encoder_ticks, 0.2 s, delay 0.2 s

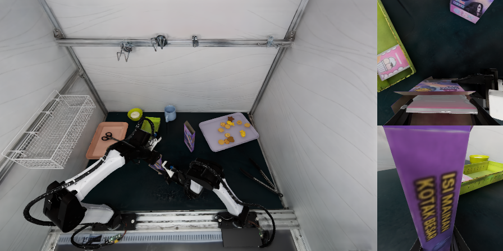R joints 56 132 39 86 0 0, 265 97 47, 54 83 -13, 84 -55 0, 26. L joints -31 79 64 -45 1 4, 292 130 171, 41 -27 -87, -56 -83 -1, 72. Camera -125 -41 927, 63 -2 -78, -2 -100 1
2687,3549,2488,3026,2043,2044,26,1690,2950,2771,1536,2057,2093,72

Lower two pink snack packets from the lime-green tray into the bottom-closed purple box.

2687,3549,2488,3026,2043,2044,21,1691,2951,2766,1523,2056,2095,69
